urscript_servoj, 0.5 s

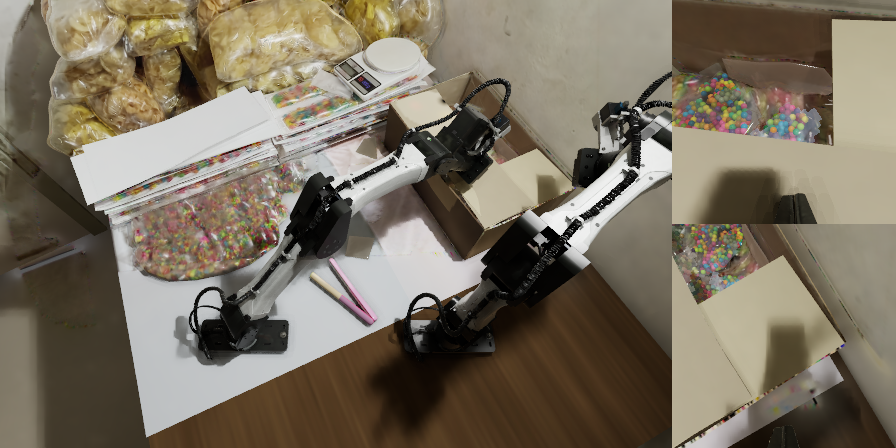R joints -53 90 102 -79 -23 -43, 254 -456 285, 53 -4 -85, -9 -100 -1, 0. L joints -55 139 132 -32 2 1, 369 -315 177, 41 -67 -62, -85 -53 1, 2. Camera -198 8 896, 48 2 -88, 1 -100 -1
servoj([-0.9228, 1.5675, 1.7742, -1.3868, -0.4083, -0.7488]) # right
rq_move(255) # right
servoj([-0.9661, 2.4234, 2.3077, -0.5586, 0.0409, 0.0232]) # left
rq_move(249) # left

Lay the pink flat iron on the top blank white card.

servoj([-0.9208, 1.5723, 1.7767, -1.3849, -0.4038, -0.7472]) # right
servoj([-0.9478, 2.0822, 1.9911, -0.7135, 0.1518, 0.3461]) # left
rq_move(232) # left
